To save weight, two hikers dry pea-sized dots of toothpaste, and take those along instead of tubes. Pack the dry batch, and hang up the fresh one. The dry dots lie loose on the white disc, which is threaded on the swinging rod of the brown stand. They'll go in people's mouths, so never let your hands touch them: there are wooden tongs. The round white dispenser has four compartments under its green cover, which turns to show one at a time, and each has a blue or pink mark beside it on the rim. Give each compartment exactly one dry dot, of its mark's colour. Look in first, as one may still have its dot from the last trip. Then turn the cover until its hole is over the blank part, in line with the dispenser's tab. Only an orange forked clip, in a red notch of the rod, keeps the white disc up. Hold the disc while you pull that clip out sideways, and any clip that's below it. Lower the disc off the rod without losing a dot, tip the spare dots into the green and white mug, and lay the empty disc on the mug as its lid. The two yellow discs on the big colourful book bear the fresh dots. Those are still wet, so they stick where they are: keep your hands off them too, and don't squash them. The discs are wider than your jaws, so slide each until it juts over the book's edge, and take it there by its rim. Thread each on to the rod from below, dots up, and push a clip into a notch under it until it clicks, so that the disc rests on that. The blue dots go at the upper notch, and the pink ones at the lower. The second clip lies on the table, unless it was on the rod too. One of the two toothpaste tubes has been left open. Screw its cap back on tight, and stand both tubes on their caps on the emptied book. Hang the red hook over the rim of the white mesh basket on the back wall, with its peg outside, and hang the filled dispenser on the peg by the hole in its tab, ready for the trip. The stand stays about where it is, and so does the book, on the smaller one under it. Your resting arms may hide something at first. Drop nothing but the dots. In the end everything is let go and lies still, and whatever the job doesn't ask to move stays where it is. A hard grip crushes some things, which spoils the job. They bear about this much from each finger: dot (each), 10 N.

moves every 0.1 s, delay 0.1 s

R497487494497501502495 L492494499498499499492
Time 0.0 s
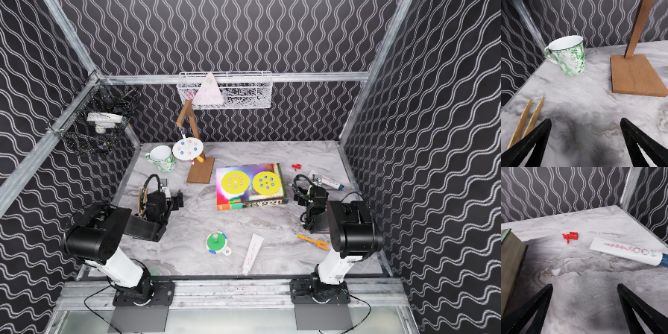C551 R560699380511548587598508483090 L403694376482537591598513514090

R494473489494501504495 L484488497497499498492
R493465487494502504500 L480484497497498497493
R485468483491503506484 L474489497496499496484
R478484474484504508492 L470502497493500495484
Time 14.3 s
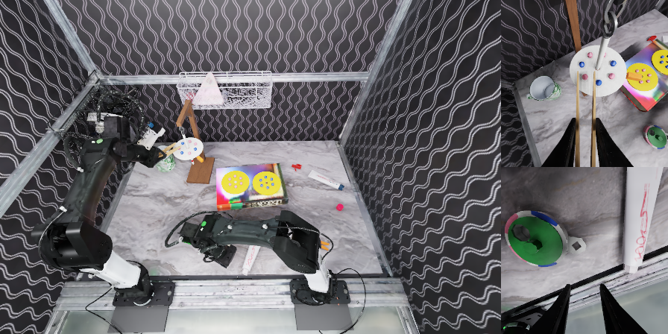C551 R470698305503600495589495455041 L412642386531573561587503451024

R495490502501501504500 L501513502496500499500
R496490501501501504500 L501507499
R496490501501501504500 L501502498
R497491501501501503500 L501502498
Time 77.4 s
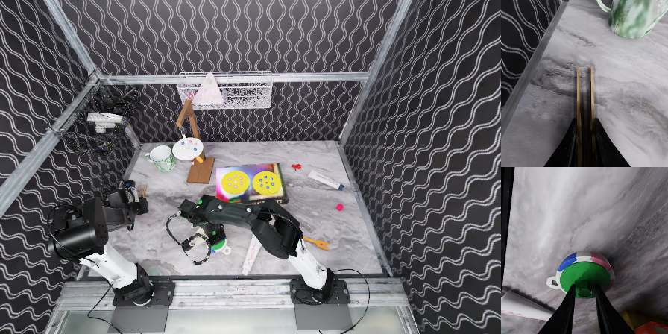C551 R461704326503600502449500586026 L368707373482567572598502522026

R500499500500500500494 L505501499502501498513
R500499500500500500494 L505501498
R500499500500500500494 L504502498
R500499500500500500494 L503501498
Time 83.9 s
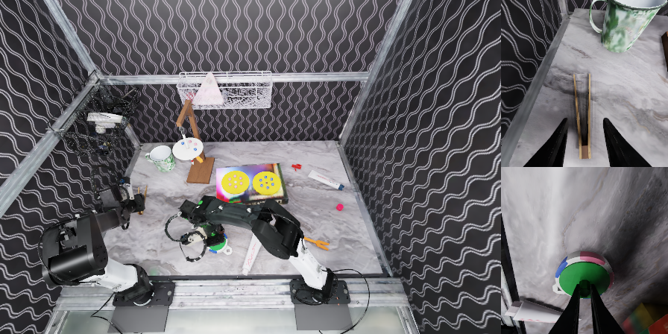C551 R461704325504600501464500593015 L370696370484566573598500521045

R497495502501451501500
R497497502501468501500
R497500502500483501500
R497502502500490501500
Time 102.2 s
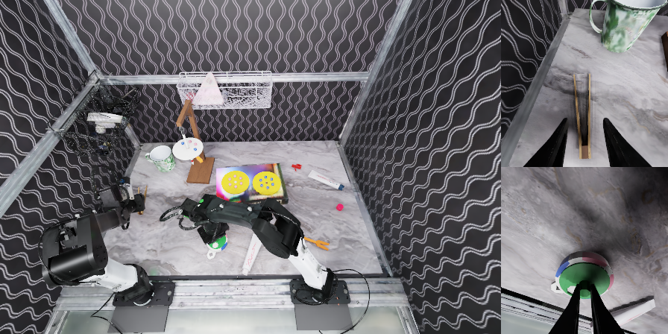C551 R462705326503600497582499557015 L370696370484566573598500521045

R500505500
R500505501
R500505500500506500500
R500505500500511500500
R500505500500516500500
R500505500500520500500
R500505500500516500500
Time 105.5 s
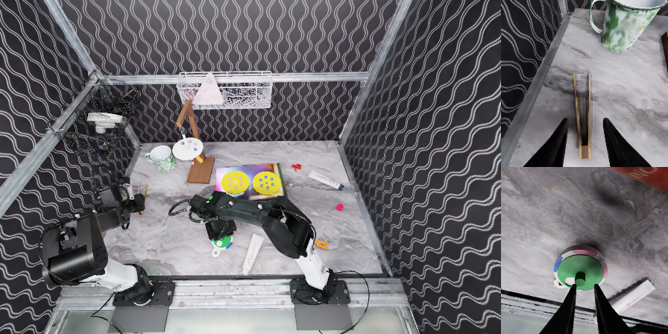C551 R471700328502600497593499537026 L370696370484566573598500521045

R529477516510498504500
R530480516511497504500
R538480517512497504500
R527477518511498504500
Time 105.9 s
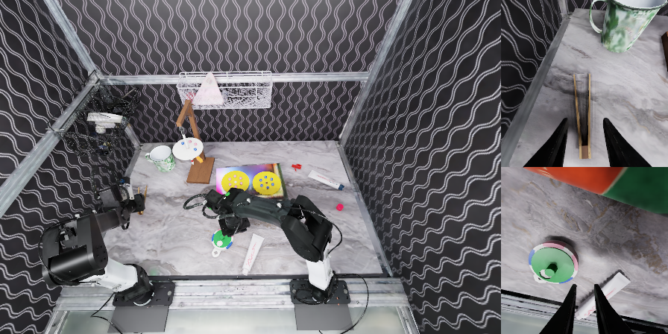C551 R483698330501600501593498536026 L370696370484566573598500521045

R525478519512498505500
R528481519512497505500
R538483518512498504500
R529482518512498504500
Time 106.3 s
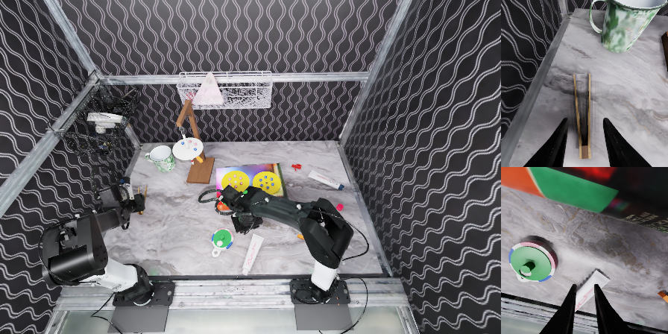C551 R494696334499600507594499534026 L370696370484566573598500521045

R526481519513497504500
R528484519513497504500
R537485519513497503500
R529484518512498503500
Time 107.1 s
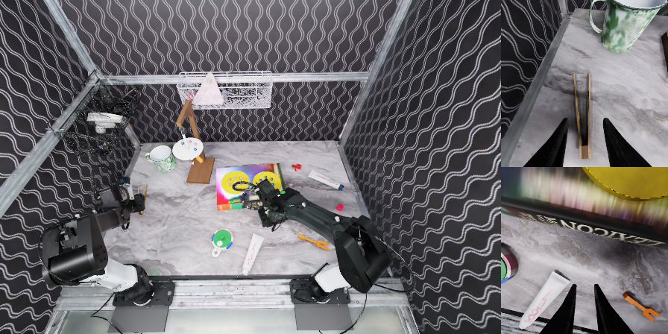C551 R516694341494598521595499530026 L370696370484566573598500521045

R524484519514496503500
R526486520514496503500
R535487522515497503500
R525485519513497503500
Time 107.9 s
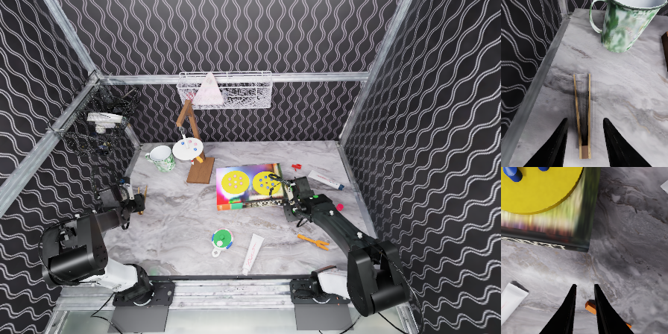C551 R539694350493593537597497524026 L370696370484566573598500521045

R516482530517494503500
R514482537519494503500
R520485543520496503500
R514487534516496502500
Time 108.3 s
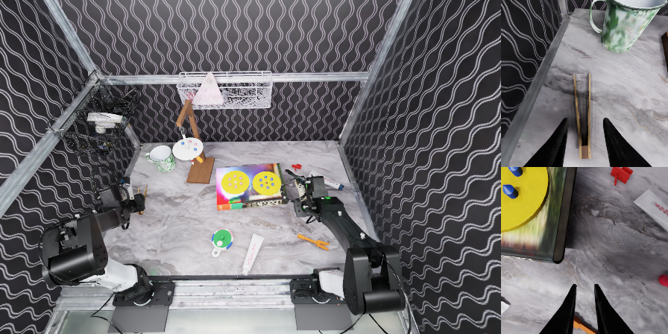C551 R548693357491588547598498522026 L370696370484566573598500521045

R507486539517496502500
R504484545518496502500
R507486553520497503500
R506483545518498502500
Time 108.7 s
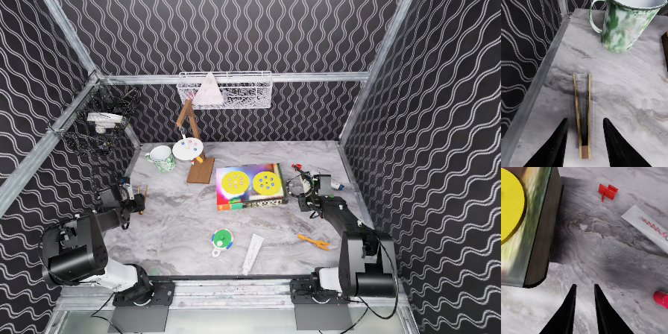C551 R552696365489584554598499521026 L370696370484566573598500521045

R504476550520498502500
R502472556522498502500
R503473563523499502500
R503473552521499502500
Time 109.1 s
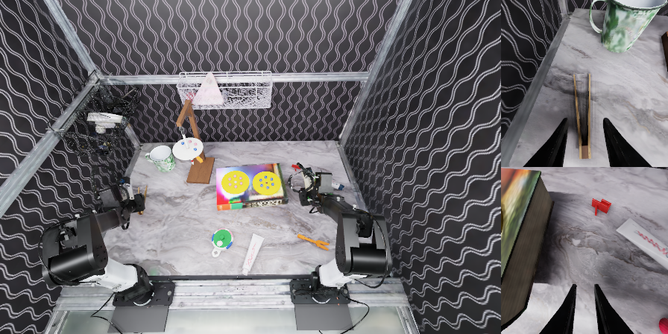C551 R554699376488578561598499520026 L370696370484566573598500521045

R502472552521499502500
R502471556522500503500
R502473563523501504500
R501473551520501503500
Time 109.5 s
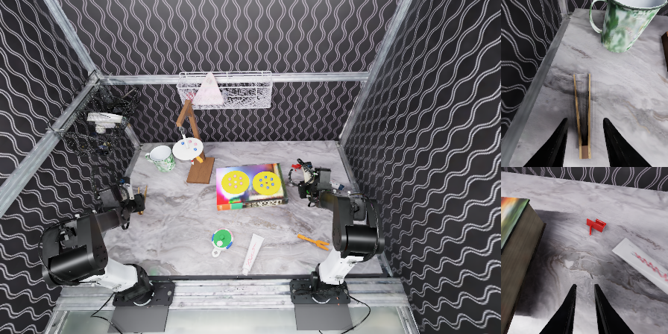C551 R555700388487571569598499520026 L370696370484566573598500521045

R500474549520500503500
R499474547519500502500
R498477548518500502500
R497478540516500502500
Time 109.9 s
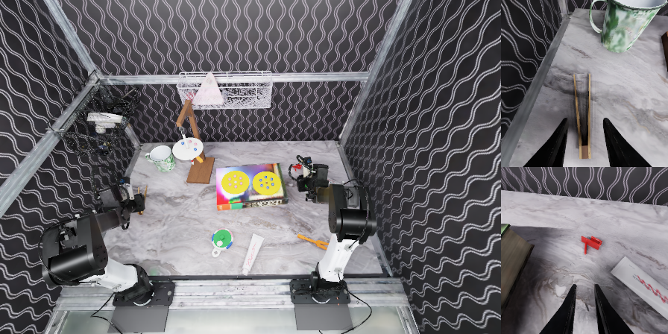C551 R555702399486564576598500518026 L370696370484566573598500521045

R496479534514499501500
R496479529512499500500
R496481526511499500500
R495482523510499500500
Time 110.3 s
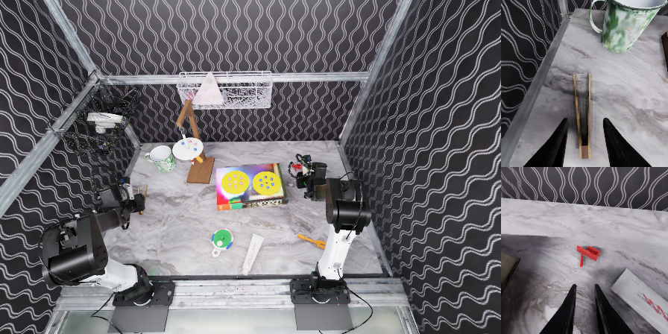C551 R556704405486560579599500517026 L370696370484566573598500521045

R494483522509499500500
R494483522508499500500
R493482522508499500500
R493483521509499499500
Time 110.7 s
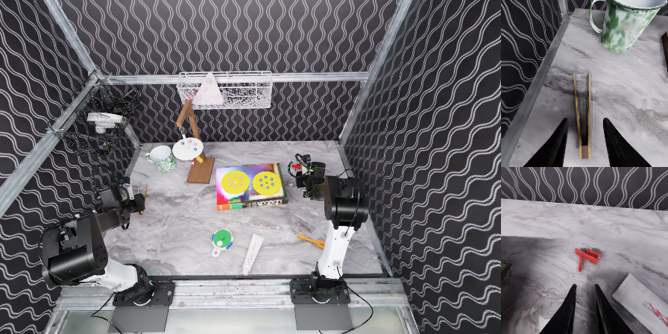C551 R556706408486559579599501516026 L370696370484566573598500521045

R493482518508499499500
R494481516508499499500
R495478515508499499500
R496477515508499499500
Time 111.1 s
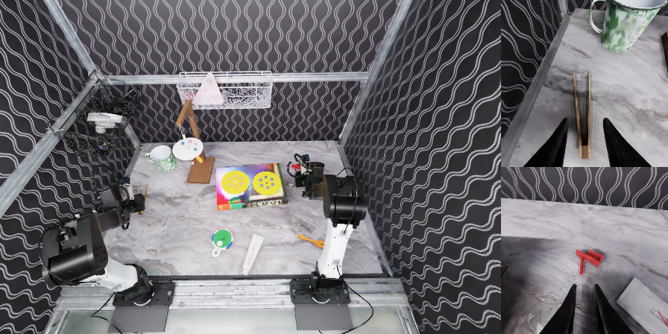C551 R555707409486559579599501517026 L370696370484566573598500521045

R496478515508499499500
R496478515508499499500
R496481512507500499500
R497488507505500500500
R499494503
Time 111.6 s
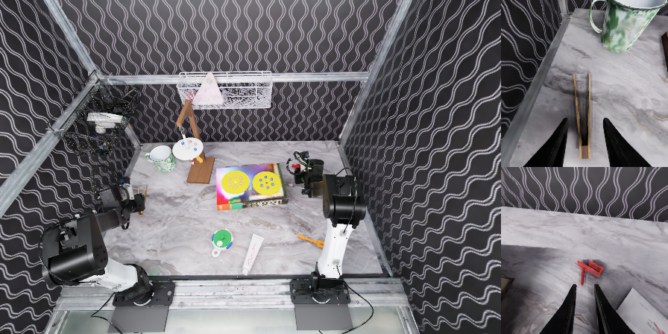C551 R554703412485555582598500518026 L370696370484566573598500521045

R501496502
R501498501
R501498500
R501498500
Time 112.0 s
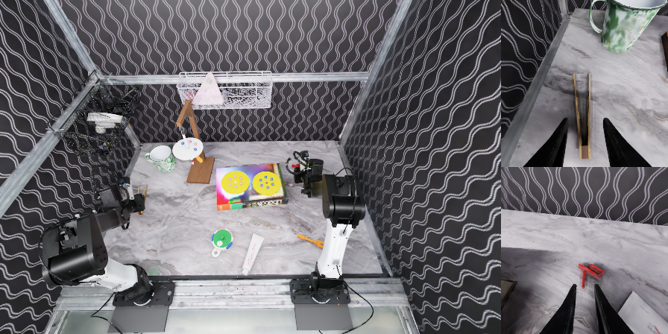C551 R553702413485553583598500518026 L370696370484566573598500521045

R501499500
R501499500
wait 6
R499507504
R497515509500501500500
R496519512
R495525511
R494524508
R495520508
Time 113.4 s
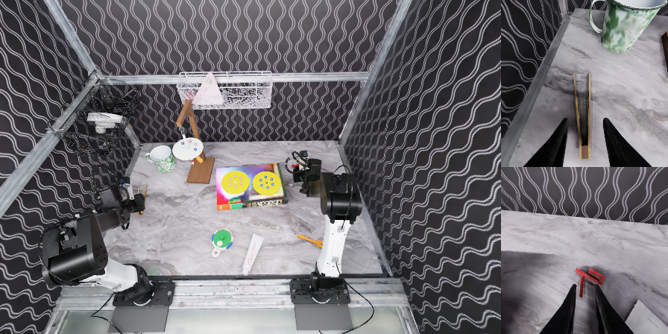C551 R553706416486553584599499517026 L370696370484566573598500521045

R496515505
R496512502
R496510499
R496510499
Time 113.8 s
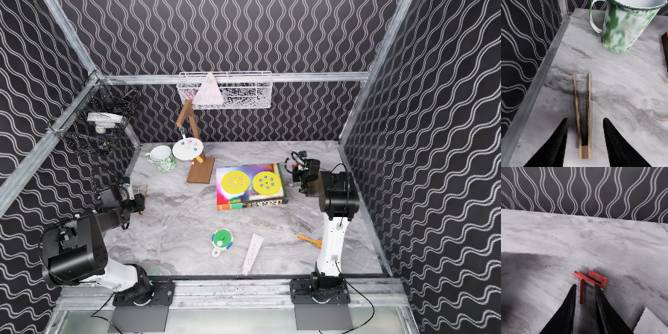C551 R553708418486552584599499516026 L370696370484566573598500521045

R496510499
R496510499
R497506499
R499502500
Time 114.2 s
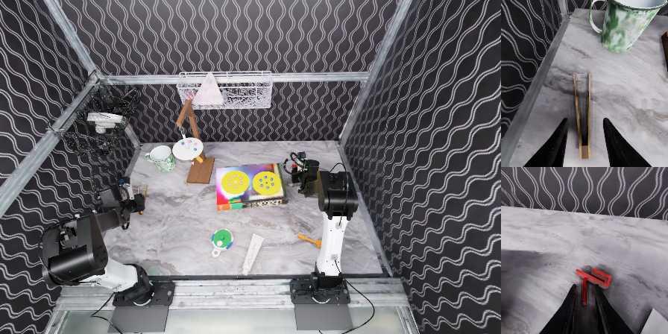C551 R552710418486553584599500517026 L370696370484566573598500521045

R500500500500501500492
R501500500500501500492
R500500500500501500486
R500500500500500500488
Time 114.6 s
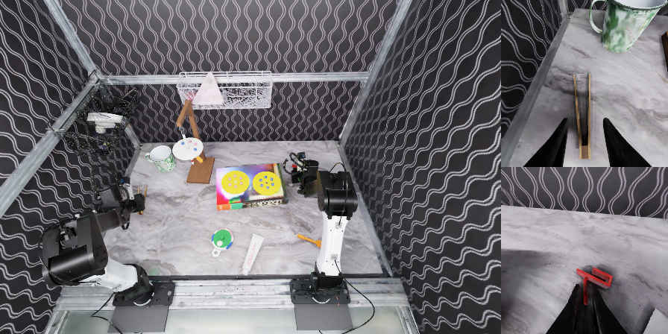C551 R552710418486553583599500516015 L370696370484566573598500521045

R500500500500500500491
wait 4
R500485496
R500471493
R501464486496499500497
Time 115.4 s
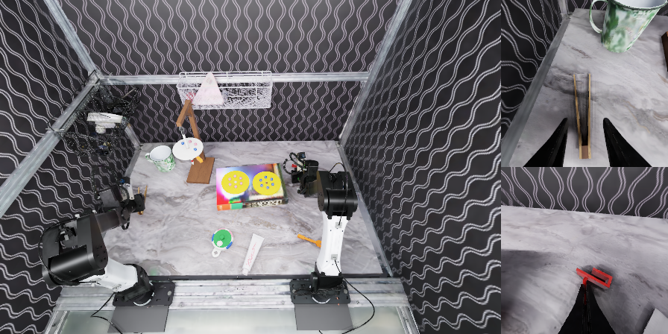C551 R552710418487554583599500516004 L370696370484566573598500521045

R502459480493499501497
R505473470485498503497
R508493461477497505497
R508507454471496507497
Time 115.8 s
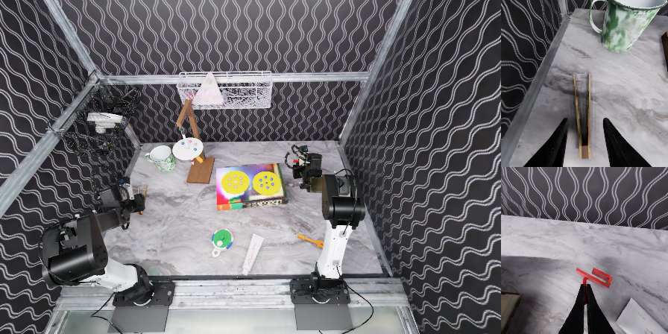C551 R552698414486557581599501517004 L370696370484566573598500521045

R511509451469496507497
R509504449470495507497
R506499448470494508497
R504498446470494509497
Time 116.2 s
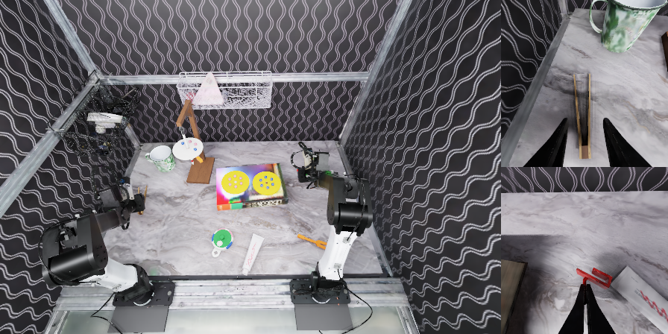C551 R557700403481578560598512516004 L370696370484566573598500521045

R504498444470494509497
R504498440469494510497
R503497439469494510497
R502496438469495511497
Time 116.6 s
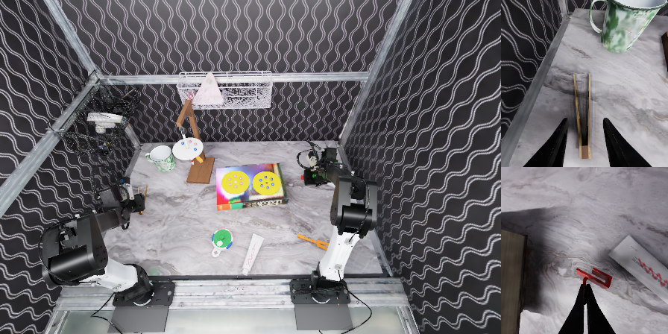C551 R560700393475588540597521514004 L370696370484566573598500521045

R501498437468495511497
R500502435466495512497
R499503435465495513497
R499502434465495513497
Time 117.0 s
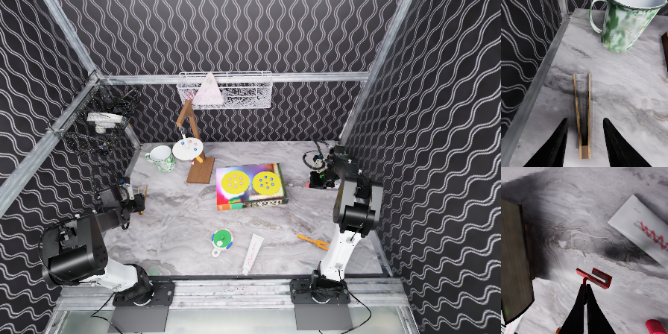C551 R563698382470594518595529510004 L370696370484566573598500521045

R498498436467495513497
R496496447474496512497
R495494452476496511497
R495493456478497510497
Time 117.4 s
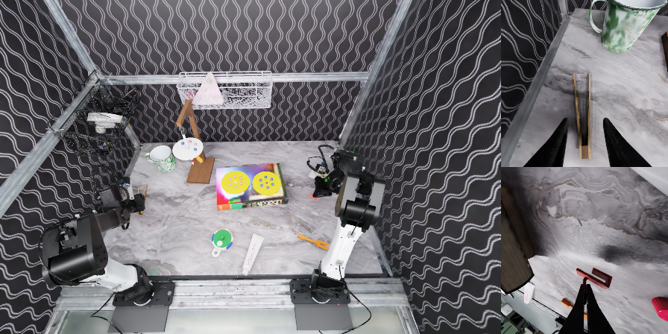C551 R565700370463593494593537504004 L370696370484566573598500521045

R497493460479497509497
R498493462480498509497
R498496468483498507497
R497498472486498506497
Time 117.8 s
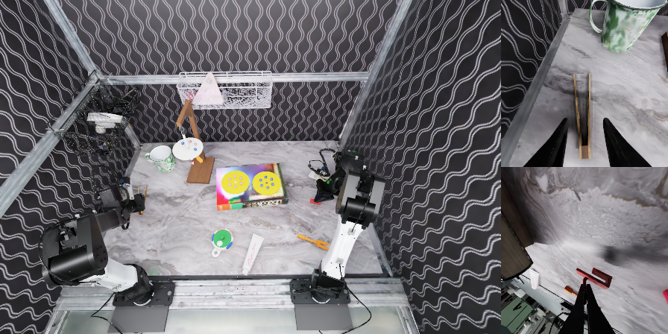C551 R566700365459589482591541500004 L370696370484566573598500521045

R496500475488498506497
R496501477490499506497
R496502477490499505497
R497501477490499505497
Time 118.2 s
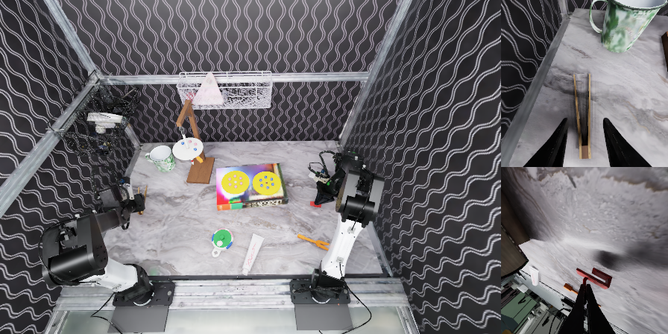C551 R566701363458588478591542500004 L370696370484566573598500521045

R496500477490499505497
R496499478491500505497
R496498478491500505497
R496497479491500505497
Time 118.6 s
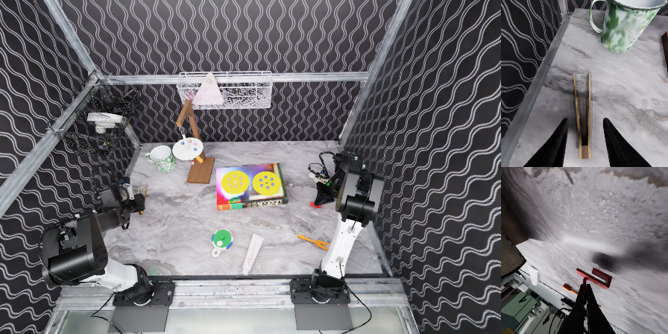C551 R566702363458588477590543499004 L370696370484566573598500521045

R496497480492500505497
R496496481492500505497
R495496484493500504497
R495496490495500503497
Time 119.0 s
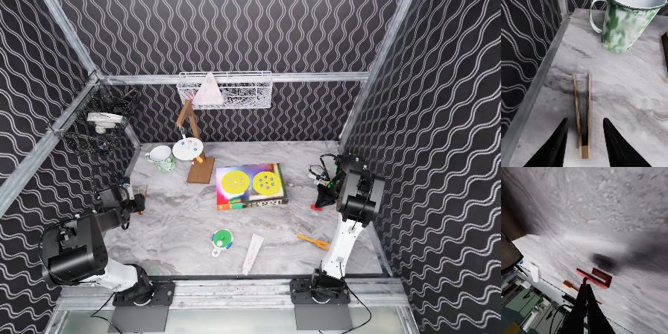C551 R566702360457586473590544497004 L370696370484566573598500521045

R496497494497500502497
R497499497
hold
hold
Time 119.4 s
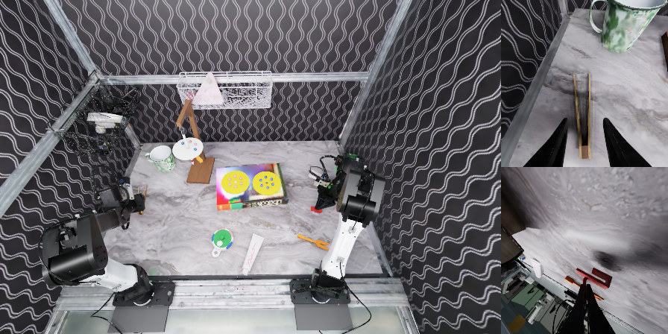C551 R566701357455584470589546496004 L370696370484566573598500521045

R499500502
R499500502
R500500502
hold
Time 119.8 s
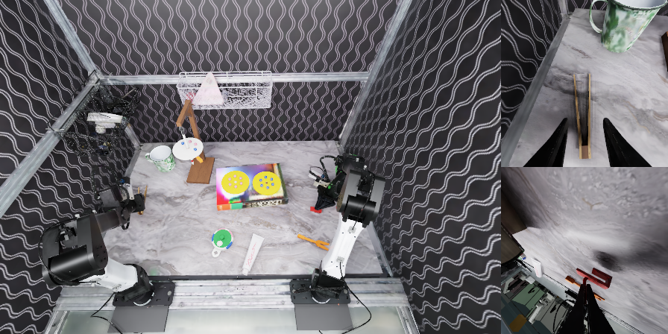C551 R565701357455584470589546496004 L370696370484566573598500521045

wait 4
R500503502
R500507502
R500510502
R501512502
R501509501
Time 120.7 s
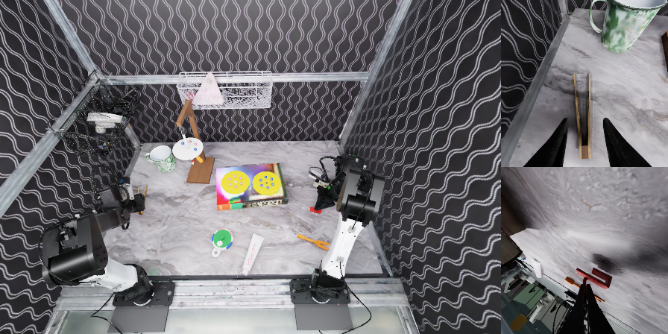C551 R565703357455584469588546495004 L370696370484566573598500521045

R501506501
R501504502
R500503502
R500503501
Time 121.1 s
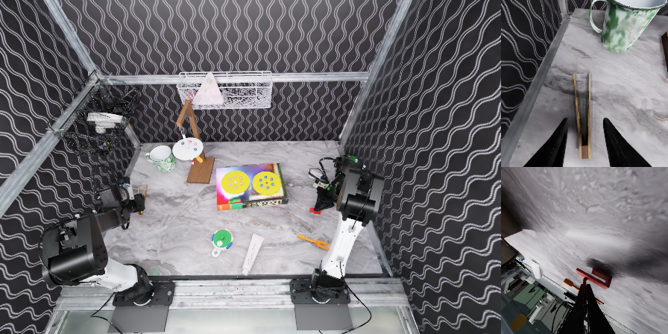C551 R565704357455584469588546495004 L370696370484566573598500521045

R500502501
R501502501501500500517
R501501501501500500517
R500501501501500500513
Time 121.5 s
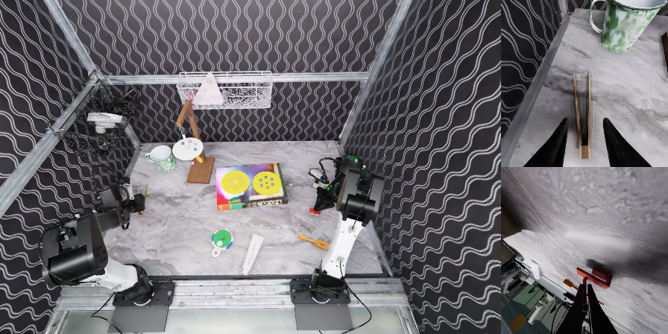C551 R565705357455584470589546496013 L370696370484566573598500521045

hold
hold
hold
R501487501
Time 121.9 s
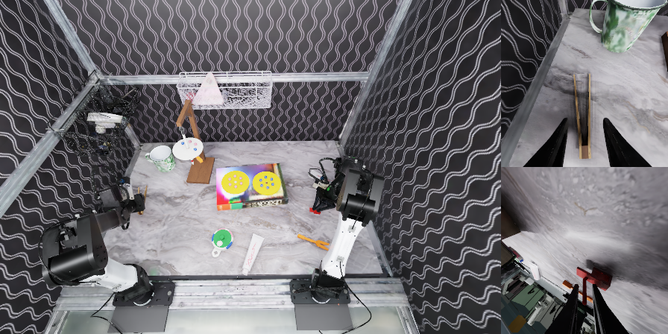C551 R565705357455584470589546496020 L370696370484566573598500521045

R502476501
R502473501499505498508
R502473501499511496508
R501479499497518493500
R501482500497523492500
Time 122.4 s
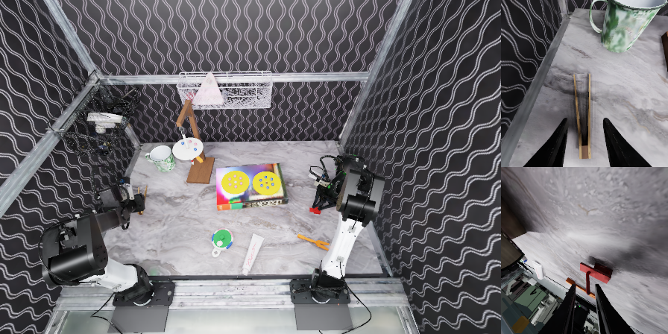C551 R566702358455584471589545491027 L370696370484566573598500521045

R501487500497527491500
R502491503498528490500
R503492506499529489500
R504492508499529488500
